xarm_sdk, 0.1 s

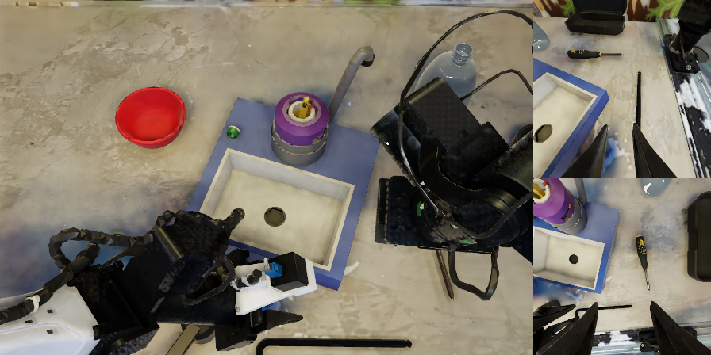R 236 -168 173, 34 -3 -94, -9 -100 0, 65. L 170 -30 70, 9 -82 -57, -99 -11 -1, 31. Camera 4 0 696, 48 0 -88, 0 -100 0
right.set_servo_cartesian([235.8, -168.2, 172.7, -179.9, -20.2, -5.0])
right.set_gripper_position(585)
left.set_servo_cartesian([169.7, -29.6, 70.5, -179.1, -55.5, -84.6])
left.set_gripper_position(283)

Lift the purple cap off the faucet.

right.set_servo_cartesian([235.8, -168.2, 172.7, -179.8, -20.1, -5.0])
right.set_gripper_position(597)
left.set_servo_cartesian([195.7, -22.4, 75.1, -181.5, -52.5, -76.9])
left.set_gripper_position(292)
